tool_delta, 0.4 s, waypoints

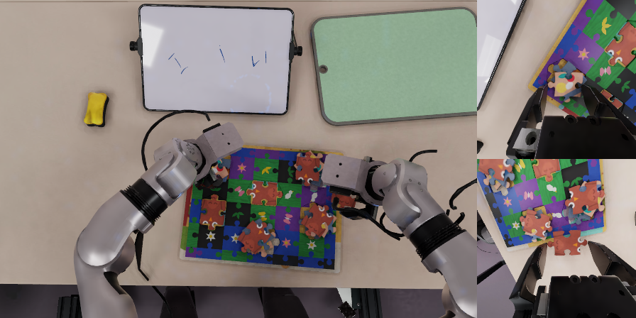R 191 812 140, -29 96 6, 27 2 96, 67. L -59 838 195, 26 96 14, 49 0 -87, 56. Camera 859, -1 97 24, 100 1 0

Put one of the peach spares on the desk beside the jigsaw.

R500500499499500500494 L495493482500500500494
